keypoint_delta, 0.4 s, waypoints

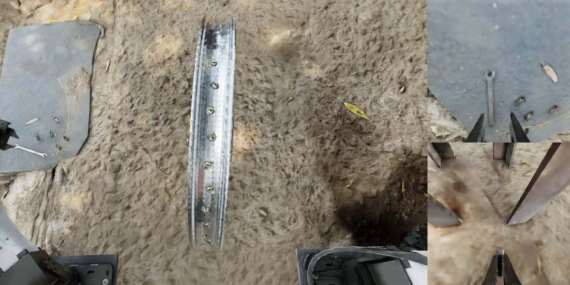R 561 831 -105, 39 62 -68, -80 -14 -58, 5. L -644 927 330, 5 99 13, 30 -14 95, 25. Camera 870, 1 94 33, 100 -1 0

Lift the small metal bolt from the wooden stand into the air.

R490507526495501499504503505 L501505498505500503502500494
